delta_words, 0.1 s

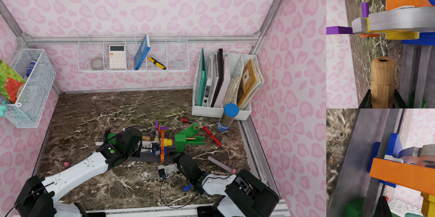R 42 917 364, -48 47 75, -24 -88 40, 0. L -110 821 397, 23 71 67, -3 69 -72, 26. Camera 979, 0 82 57, 100 0 0

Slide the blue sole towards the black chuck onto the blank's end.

R left 4 up 4 away 7 tipaway 2 ccw 1 tipleft 1 L right 0 close 26
